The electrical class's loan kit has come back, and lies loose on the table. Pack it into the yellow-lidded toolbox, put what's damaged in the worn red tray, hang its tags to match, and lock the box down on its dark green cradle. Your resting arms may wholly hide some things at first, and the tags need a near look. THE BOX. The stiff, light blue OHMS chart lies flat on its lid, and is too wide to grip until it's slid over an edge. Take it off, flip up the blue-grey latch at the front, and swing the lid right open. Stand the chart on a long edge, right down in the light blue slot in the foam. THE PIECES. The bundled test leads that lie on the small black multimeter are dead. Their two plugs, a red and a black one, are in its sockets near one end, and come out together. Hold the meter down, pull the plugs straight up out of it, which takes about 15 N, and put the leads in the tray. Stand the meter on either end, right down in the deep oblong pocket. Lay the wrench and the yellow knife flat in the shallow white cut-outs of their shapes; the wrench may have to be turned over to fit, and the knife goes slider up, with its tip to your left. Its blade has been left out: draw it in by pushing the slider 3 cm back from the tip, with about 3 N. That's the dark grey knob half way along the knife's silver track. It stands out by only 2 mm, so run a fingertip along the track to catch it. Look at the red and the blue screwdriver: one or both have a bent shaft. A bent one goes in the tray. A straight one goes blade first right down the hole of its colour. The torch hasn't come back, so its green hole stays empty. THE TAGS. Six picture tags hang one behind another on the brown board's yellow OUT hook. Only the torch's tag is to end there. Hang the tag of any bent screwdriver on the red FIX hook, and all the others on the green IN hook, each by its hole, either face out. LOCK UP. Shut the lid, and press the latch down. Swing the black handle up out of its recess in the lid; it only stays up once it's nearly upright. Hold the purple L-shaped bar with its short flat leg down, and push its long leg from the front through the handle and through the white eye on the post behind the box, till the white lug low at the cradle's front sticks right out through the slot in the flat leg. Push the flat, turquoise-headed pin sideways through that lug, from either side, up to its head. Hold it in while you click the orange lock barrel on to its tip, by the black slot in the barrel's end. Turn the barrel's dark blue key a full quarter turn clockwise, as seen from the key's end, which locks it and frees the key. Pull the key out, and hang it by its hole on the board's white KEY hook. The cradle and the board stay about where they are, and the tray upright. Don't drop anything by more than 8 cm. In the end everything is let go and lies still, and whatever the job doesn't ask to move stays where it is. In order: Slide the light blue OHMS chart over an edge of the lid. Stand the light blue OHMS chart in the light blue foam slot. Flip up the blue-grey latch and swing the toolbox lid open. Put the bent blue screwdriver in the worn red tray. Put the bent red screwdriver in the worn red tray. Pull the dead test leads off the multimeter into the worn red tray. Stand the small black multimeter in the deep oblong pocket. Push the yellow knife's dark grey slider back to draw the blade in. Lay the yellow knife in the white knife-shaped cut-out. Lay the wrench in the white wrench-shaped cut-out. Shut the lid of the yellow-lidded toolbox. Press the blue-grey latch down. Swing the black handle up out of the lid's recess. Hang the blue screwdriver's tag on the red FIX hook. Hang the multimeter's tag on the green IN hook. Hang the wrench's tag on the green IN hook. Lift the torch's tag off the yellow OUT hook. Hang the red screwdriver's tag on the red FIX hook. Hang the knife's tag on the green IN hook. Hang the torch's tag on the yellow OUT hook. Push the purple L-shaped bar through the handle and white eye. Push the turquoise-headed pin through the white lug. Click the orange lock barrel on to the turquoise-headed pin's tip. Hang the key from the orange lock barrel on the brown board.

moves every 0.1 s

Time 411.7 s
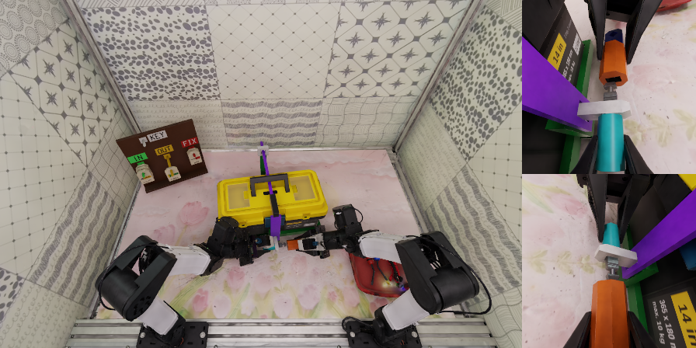C551 R526712337414549512489460591034 L501712334580554525513525404023

R499496503
R499496503
R499497503
R499499502
hold
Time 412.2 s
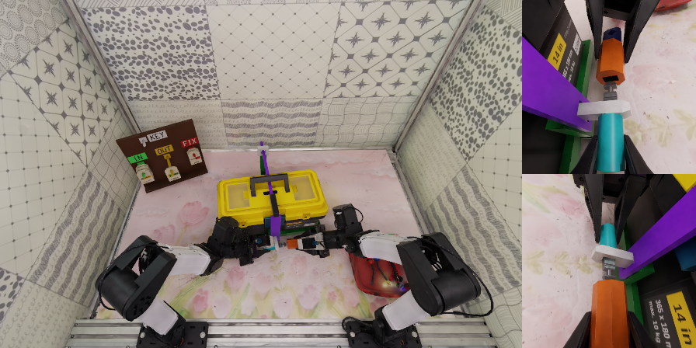C551 R526711338414549513490459591034 L501712334580554525513525404023

hold
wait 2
R498500500
R497500500
R496500499
R496500500
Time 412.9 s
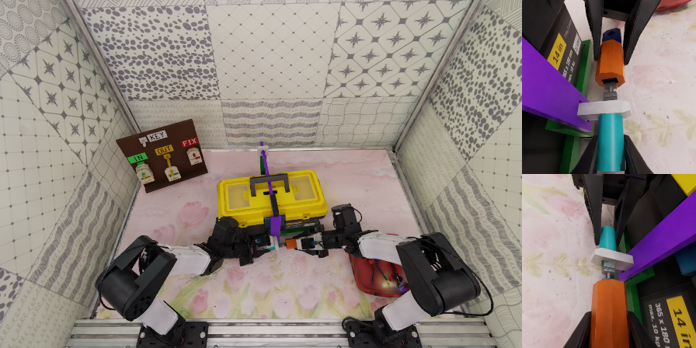C551 R525711338414549513490458590034 L501712335580554525513525404023

R496500500
R495500500
R496499500
R497499500
R498499500
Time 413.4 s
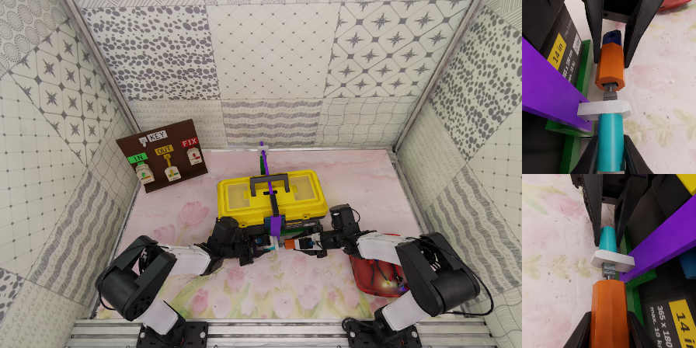C551 R524711338415550514490459591034 L501712335580554525513525404023

R498499500
R499499500
R499499500
hold
R499499500
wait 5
